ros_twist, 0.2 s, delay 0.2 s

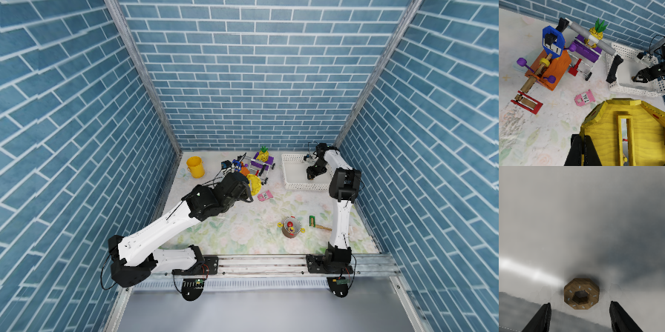R 491 -348 30, 8 4 -100, 40 -91 0, 57. L 230 102 310, 74 -26 -62, -2 -93 37, 4. Camera -138 74 864, 65 -1 -76, -1 -100 1

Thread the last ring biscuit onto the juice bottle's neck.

right_twist: {linear: {x: -0.002, y: 0.003, z: -0.013}, angular: {x: 0.00, y: 0.00, z: 0.00}}
right_gripper: {position: 0.058}
left_twist: {linear: {x: 0.000, y: 0.000, z: 0.000}, angular: {x: 0.00, y: 0.00, z: 0.00}}
left_gripper: {position: 0.000}
